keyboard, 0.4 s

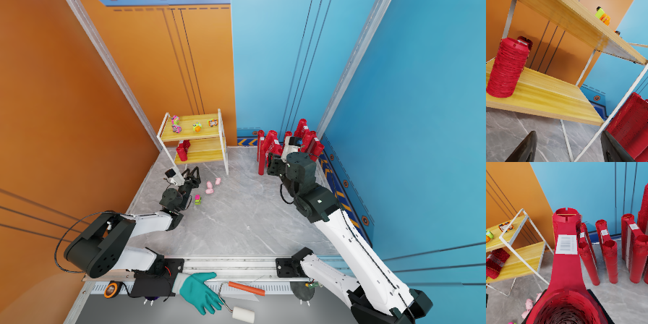R 120 419 380, -19 28 94, 94 32 9, 35. L -255 584 437, 13 -11 99, 86 -47 -17, 58. Camera 794, 0 77 64, 100 0 0

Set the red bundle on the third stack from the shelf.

R> d16 r1 w69 i2 e2 l9 x35 L> a38 f1 w8 q13 j17 x1
